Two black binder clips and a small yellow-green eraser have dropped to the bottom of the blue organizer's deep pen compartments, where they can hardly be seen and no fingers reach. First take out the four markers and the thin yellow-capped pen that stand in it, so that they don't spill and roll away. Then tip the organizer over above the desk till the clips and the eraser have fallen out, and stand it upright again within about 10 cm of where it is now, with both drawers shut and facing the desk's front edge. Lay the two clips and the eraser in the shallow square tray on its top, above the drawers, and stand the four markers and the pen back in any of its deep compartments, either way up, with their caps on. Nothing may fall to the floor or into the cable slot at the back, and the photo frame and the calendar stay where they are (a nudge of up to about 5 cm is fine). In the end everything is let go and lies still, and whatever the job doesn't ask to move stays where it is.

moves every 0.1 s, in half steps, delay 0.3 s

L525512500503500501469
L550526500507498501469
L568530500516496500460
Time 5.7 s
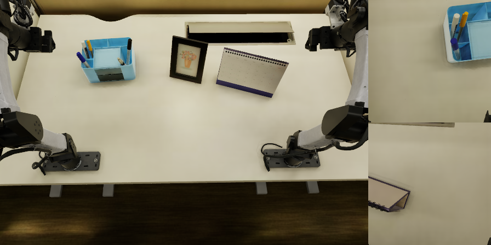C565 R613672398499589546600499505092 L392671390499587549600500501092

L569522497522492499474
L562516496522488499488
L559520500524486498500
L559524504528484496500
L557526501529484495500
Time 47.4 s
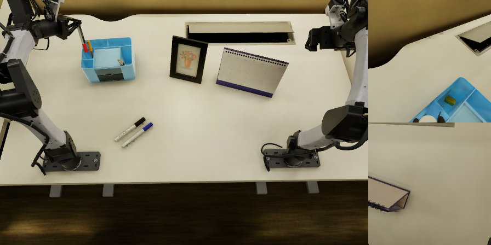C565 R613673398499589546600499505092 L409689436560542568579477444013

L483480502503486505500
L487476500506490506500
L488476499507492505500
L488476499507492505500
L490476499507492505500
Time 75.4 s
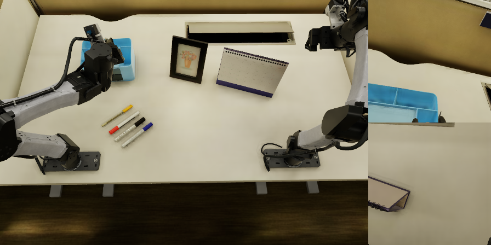C565 R614673398499589546600499505092 L441686409496522598596474509014

L489484501
L489484501
L489484501
L491484500
L493482499
L496484500
L496486500
L496486500
L496486500
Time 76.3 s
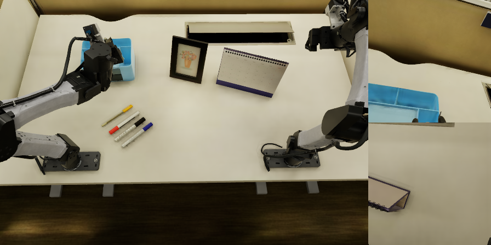C565 R614673398499589546600499505092 L440686409496522598596474510014

L496486500
L496486500
L496486500
L496486500
L496488502
L498492501
L498496501
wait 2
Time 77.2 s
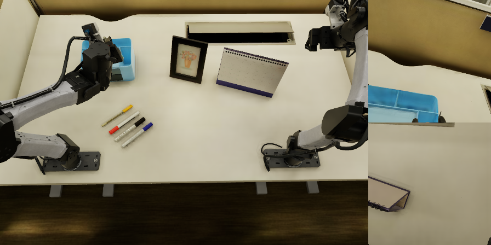C565 R614673398499589546600499505092 L440684409496521598596474510014

L500500496492504507500
L501502490482510512500
L506498485474518514500
L515494485471524513500
L522500486468526513500
L526508486466528514500
L527516487465528515500
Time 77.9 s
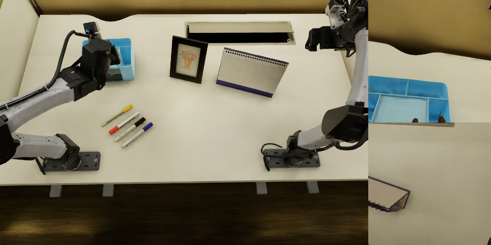C565 R614673398499589546600499505092 L438686407496534594598485509014

L529526491463528516500
L529530491461528516500
L527526487458528516500
L525522484458528516500
L526522486460530515500
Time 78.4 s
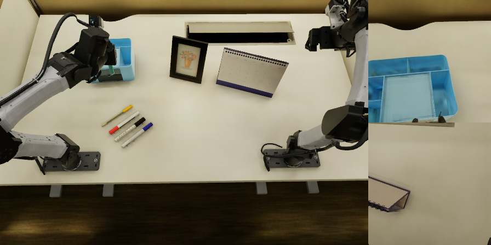C565 R614673398499589546600499505092 L439686403503557582600499497014

L525530484460530515500
L523538483458530516500
L523546483458530516500
L523550483458528516500
L521558480458528516500
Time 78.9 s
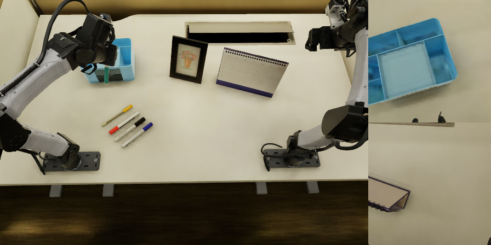C565 R614673398499589546600499505092 L440689399505578562598509481014

L521564480457528517500
L518572479457528517500
L518578479457528517500
L516582475457528517500
L515584474457528517500
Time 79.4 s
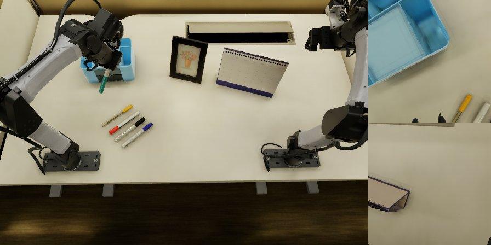C565 R614673398499589546600499505092 L442697394502593537591514462014

L516586471457528517500
L518586470455528518500
L519586467455528518500
L519586467455528518500
L517586464455528518500
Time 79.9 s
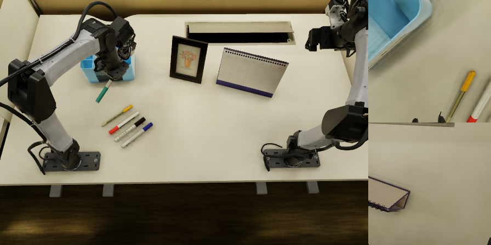C565 R614673398499589546600499505092 L443712390492599511582513444014

L517586464455528518500
L510586465461524516500
L507582467468518513500
L503574469475514509500
L501564468479510507500
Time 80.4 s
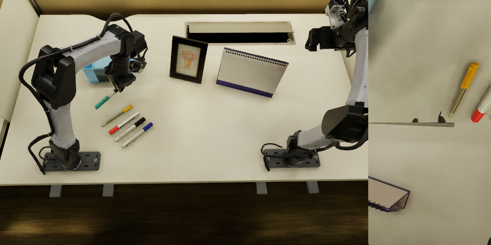C565 R614673398499589546600499505092 L444727387478597486571506430014

L498562467481506506500
L497562465483504507500
L496558468485504506500
L495552466485502506500
L495550466485502506500
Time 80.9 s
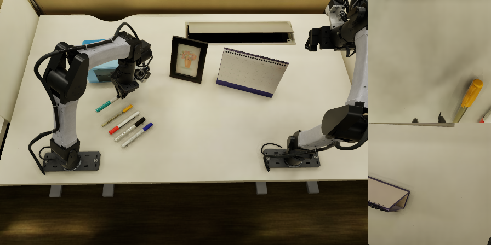C565 R614673398499589546600499505092 L444736385473594480566502425014

L495546466485502506500
L495548466485502506500
L496548468487502505500
L496544468487502505500
L495538466485502506500
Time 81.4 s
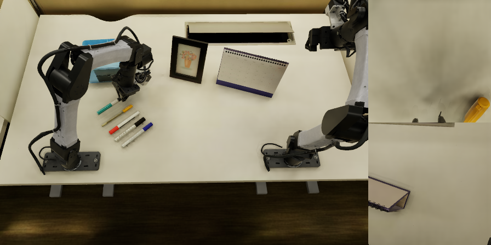C565 R614673398499589546600499505092 L444740385473594479566502425014

L495534466487502505500
L495532466487502505500
L496532468487502505500
L496530468487502505500
L496530468487502505500
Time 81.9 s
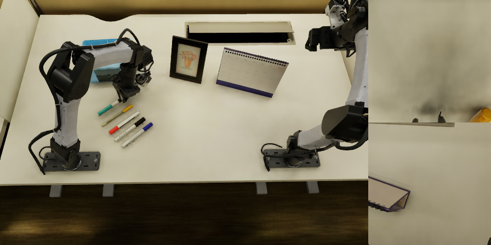C565 R614673398499589546600499505092 L444742385473594479565502424014

L496530468487502505500
L496530468487502505500
L496530468487502505500
L497526474488500504500
L497524477490500503500
L497524477490500503500
L497524477490500503500
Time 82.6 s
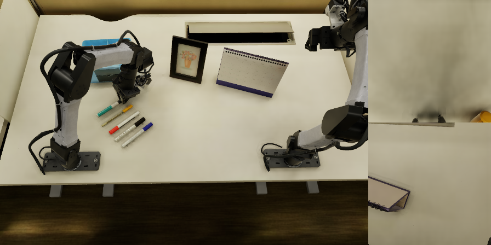C565 R614673398499589546600499505092 L444743384472593478565501424014

L497524477490500503500
L497524477490500503500
L497524477490500503500
L497524477490500503500
L497524477490500503500
L497524477490500503500
L497524477490500503500
L497524477490500503514
L497524477490500503514
L499524473488498502508
L503524471487498500500
L503524471487498500500
L503524471487498500500
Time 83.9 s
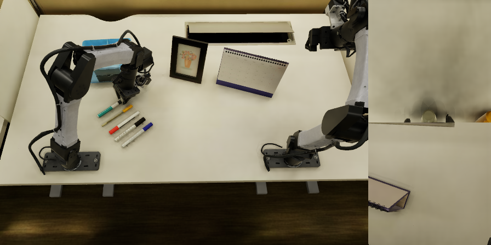C565 R614673398499589546600499505092 L443743385470593479564503423027

L509496479492498498500
L515466490494496494500
L523428505506490490500
L528392535523484488500
L537382564543476483500
L536380576553472480500
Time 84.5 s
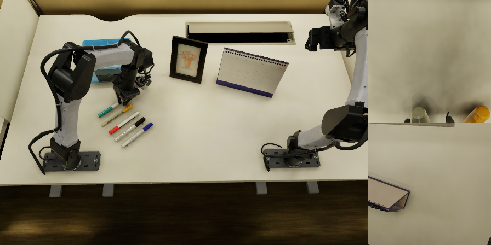C565 R614673398499589546600499505092 L444741382471592475564500424027

L533388573555468479500
L528396569554468482500
L521406564553466485500
L517410561557464483500
L512418551557464483500
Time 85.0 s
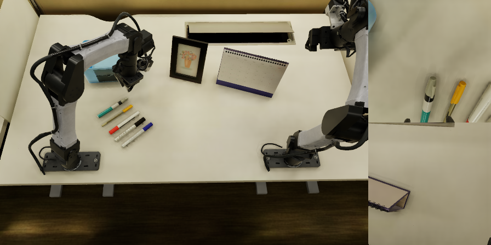C565 R614673398499589546600499505092 L450726390482598489574506433027

L505426543557462483500
L493440529551462486500
L486454521550462487500
L483458518548462488500
L483456518550462487500
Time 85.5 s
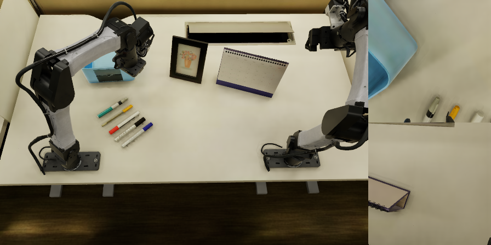C565 R614673398499589546600499505092 L456716399494598517586514451027

L482452521550462487500
L481452519550460487500
L479452520550460484500
L479452520550460484500
L477450521550460484500
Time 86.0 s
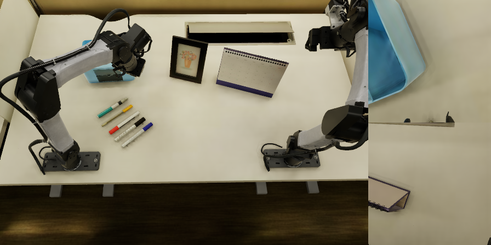C565 R614673398499589546600499505092 L457714402499591542595515472027

L477450521551460486500
L475450521551458486500
L473452521550458484500
L470460528541466487500
L468468529530474493500
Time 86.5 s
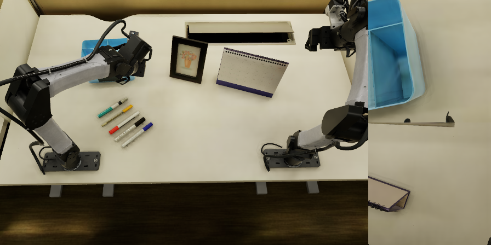C565 R614673398499589546600499505092 L458712405498576565599508493027

L469472526522480495500
L474478523517484498500
L472484524513484500500
L470488525512486501500
L470494525512486501500
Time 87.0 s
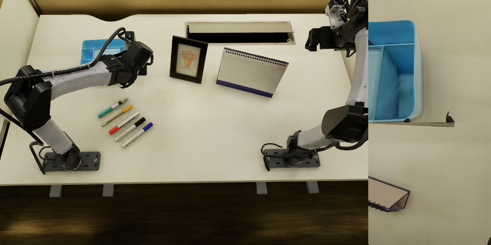C565 R614673398499589546600499505092 L458711409495564577600501505027

L472498524510486501500
L474498519506488503500
L474494514506488503500
L474490512506490503500
L476488511506490503500
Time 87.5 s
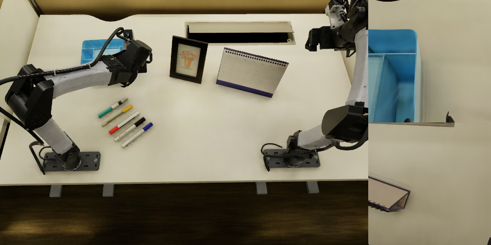C565 R614673398499589546600499505092 L458711412495561579600498508027

L476488511506490503500
L476488511506490503500
L476488511506490503500
L476488511506490503500
L481488508506492503500
L487490505505494502500
L495492503
L496494502
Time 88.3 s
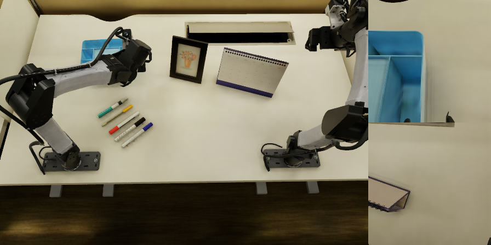C565 R614673398499589546600499505092 L456711413492560580599499511027

L496496502
L496496502
L498496501
L498496501
L498496501
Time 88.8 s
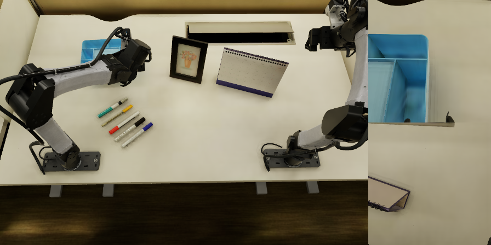C565 R614673398499589546600499505092 L455711413490559580599500513027

L498496501
L498496501
L498496501
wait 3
L495516523
L489534547501502497500
L487548548496506502500
L491564546489510506500
L499562553491512505500
L505546538493512504500
L510530527493512504500
L518512524497512499500
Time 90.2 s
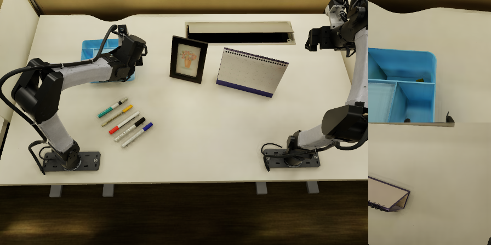C565 R614673398499589546600499505092 L451715423489556582599497516027

L519506526499508498500
L516502525499508498500
L521494525502506495500
L522486529503506494500
L522486524503506494500
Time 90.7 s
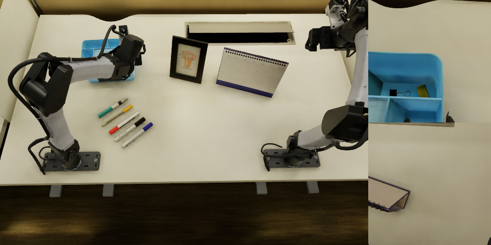C565 R614673398499589546600499505092 L450722428489558581599500514027

L522488520502506495500
L520486516503506496474
L520486516503506496474
L517486514503506496492
L518486513503506496500
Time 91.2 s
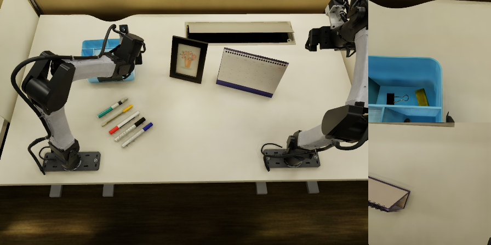C565 R614673398499589546600499505092 L450723430490558581599499513018

L518488513501506497500
L518486513503506496500
L518458513504506495499
L517428511506506494499
L511386508501502488499
L504348507499498482499
L505354513509496479499
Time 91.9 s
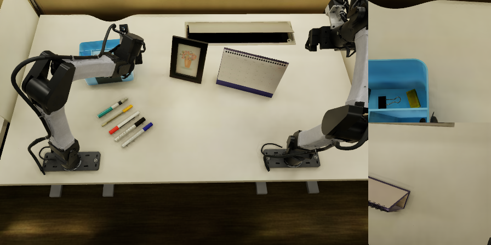C565 R614673398499589546600499505092 L450723430490558581599499513002

L501348522509490470499
L491364514496486468499
L483378514487480464499
L486384524489478458499
L488400525488476457499
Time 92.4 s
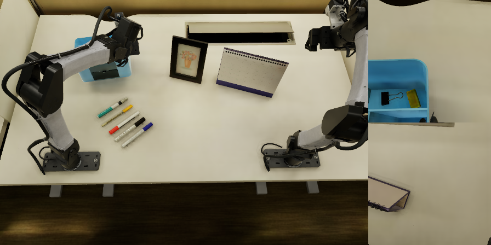C565 R614673398499589546600499505092 L448711428490569571599497516002

L487426523484476458499
L485446519480474459499
L485450519482474458499
L484454520484472458499
L483458518484472458499
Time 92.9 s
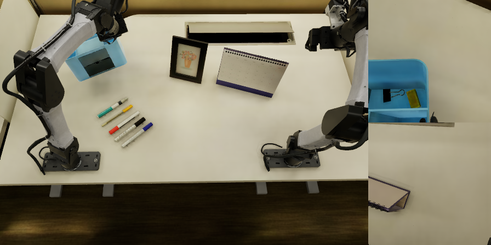C565 R614673398499589546600499505092 L440696430493583556592483536002

L483466514483470459499
L482474512483470459499
L482480510484470458499
L481484508484470458499
L483488502483470457499
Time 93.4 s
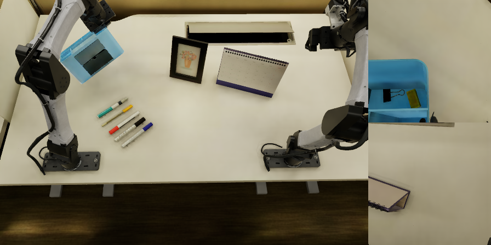C565 R614673398499589546600499505092 L432693432501592540576474559002

L485490501483468457499
L487496498482468455499
L489502497482468455499
L490506494483468452499
L492510489483468452499
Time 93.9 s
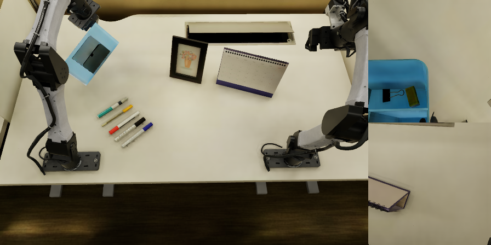C565 R614673398499589546600499505092 L423695433512596527554471579002

L492516481481468451499
L494512481482468450499
L496504480486466449499
L498498479488466448499
L500488475491466446499
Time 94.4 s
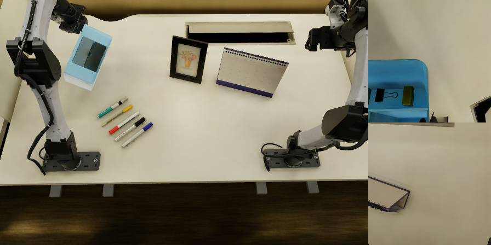C565 R614673398499589546600499505092 L414702432526595519528474592002

L505476475495466444499
L506468474496466443499
L509464475496466443499
L512464475498466442499
L513464477499466439499
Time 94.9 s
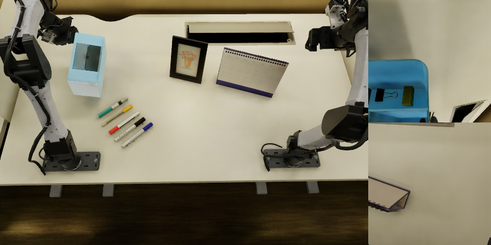C565 R614673398499589546600499505092 L406713429543589515500483599002

L515460478500466436499
L516456480501468436499
L520450482505470434499
L522444486509470432499
L526434493516474430499
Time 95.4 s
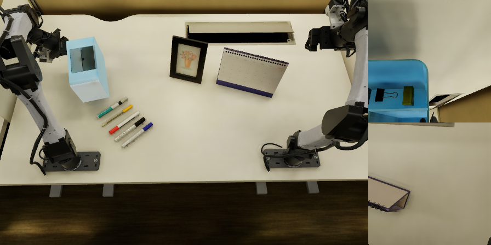C565 R614673398499589546600499505092 L400720423560577521475493597002

L528428496520478428499
L530416502525482425499
L531406506530486425499
L530396509532488424499
L528392510533490423499
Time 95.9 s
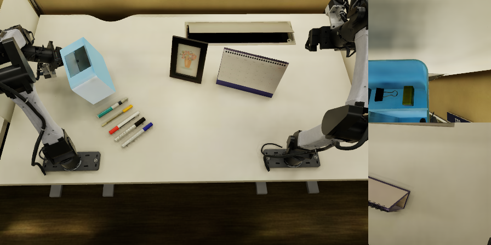C565 R614673398499589546600499505092 L398724419574558533458501591002

L525392509531494427499
L522394504526496431499
L516406505521498443499
L513424502514498454499
L508436502511498462499
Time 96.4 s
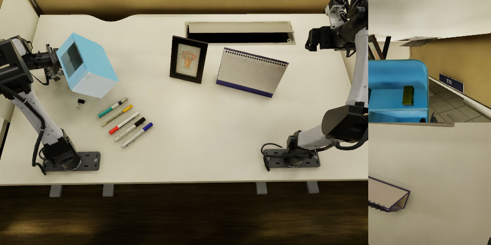C565 R614673398499589546600499505092 L401718420585529544453501588002

L507444501508500468499
L506446499506500469499
L505446502507500471499
L503446505508498473499
L502448508508498473499
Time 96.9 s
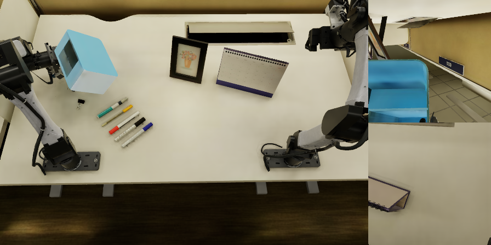C565 R614673398499589546600499505092 L402714420587518546453501588002

L500448509508498473499
L502448508505498472499
L502448508505498472499
L502448508505498472499
L503448505505498472499
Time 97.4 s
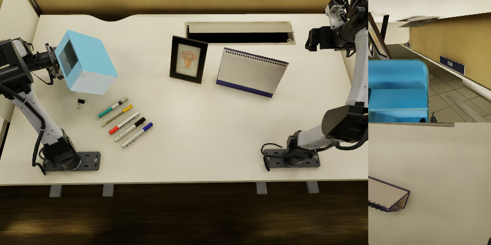C565 R614673398499589546600499505092 L402714419587518546454501589002

L503448505505498472499
L500500500500500500499
L500500500
L500494500
L503480501502500487499
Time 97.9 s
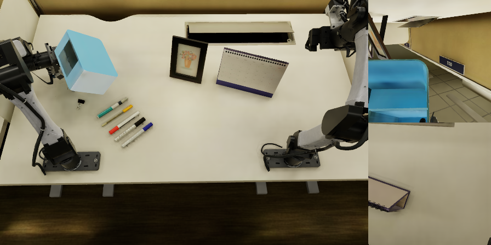C565 R614673398499589546600499505092 L402714420587518546453500588002

L506472503504498482499
L506468503505498479499
L508466502501498477499
L510460501500498475499
L508460502500498475499
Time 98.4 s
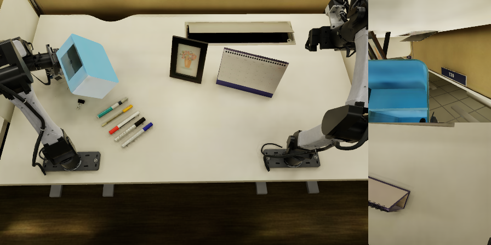C565 R614673398499589546600499505092 L401718420585527545454496589002

L506434503498498476499
L505408504499498478499
L505416509498500492499
L501426515500502509499
L502440512495506521499
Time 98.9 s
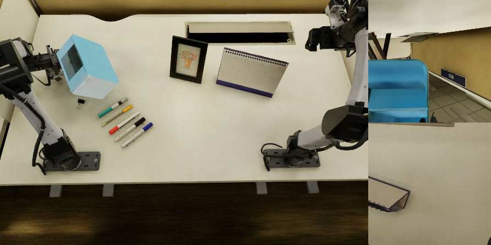C565 R614673398499589546600499505092 L401719419585528544454500589002

L506444511495508528499
L511442517499514532499
L519440519503518535499
L527436529510524535499
L531438531512526535499
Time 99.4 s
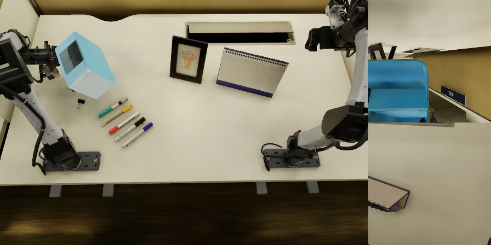C565 R614673398499589546600499505092 L399717419581546537456504590002

L537436535514528531499
L541442534515530528499
L546444534515532528499
L548448531515532528499
L550444530519532526499
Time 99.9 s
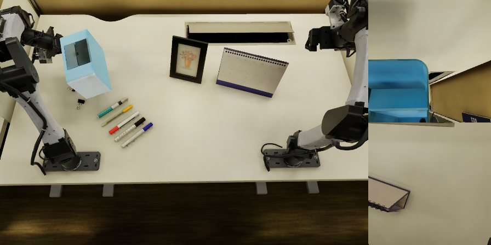C565 R614673398499589546600499505092 L402711423568569525473491596002

L552440529521532525499
L555440525520534524499
L558440523521534525499
L559442520522536524499
L560444518522536524499
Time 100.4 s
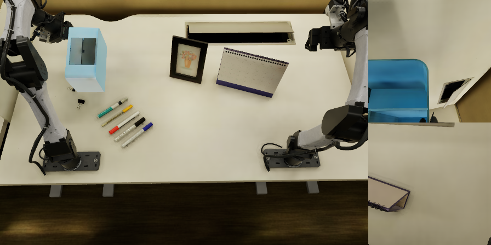C565 R614673398499589546600499505092 L408703428553583519498479598002

L560446515524536523499
L561450512525536525499
L561454508525536525499
L562456505525536525499
L560460502527536524499
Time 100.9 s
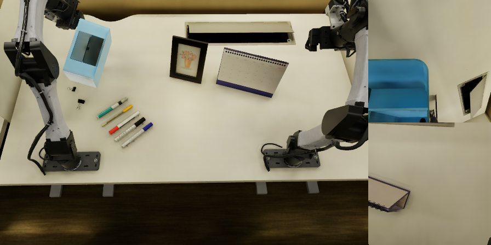C565 R614673398499589546600499505092 L417694432538590520526469591002

L558462498528536526499
L557464492529536528499
L559460486530538527499
L556456477531536529499
L553446476536536528499
